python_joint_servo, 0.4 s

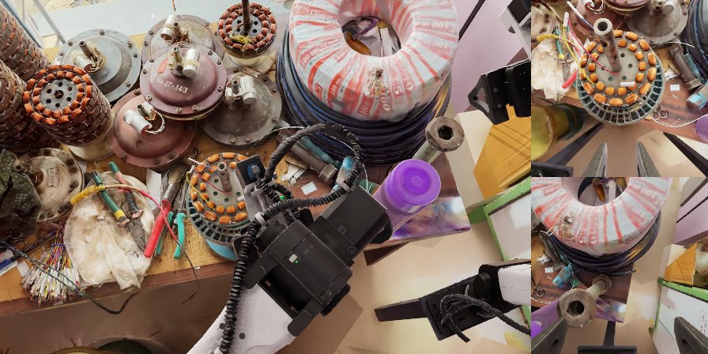R joints -12 78 99 -85 -5 -11, 275 -353 310, 45 -1 -89, 0 -100 1, 94. L joints -66 100 107 -89 -32 -66, 217 45 261, 53 11 -84, 8 -99 -8, 26. Camera 88 86 870, 31 -12 -94, -36 -93 0
right.servo_j([-0.217, 1.355, 1.724, -1.481, -0.093, -0.198])
right.gripper.move(0.094)
left.servo_j([-1.144, 1.739, 1.867, -1.555, -0.551, -1.158])
left.gripper.move(0.026)

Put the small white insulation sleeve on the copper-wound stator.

left.servo_j([-1.155, 1.696, 1.867, -1.522, -0.583, -1.167])
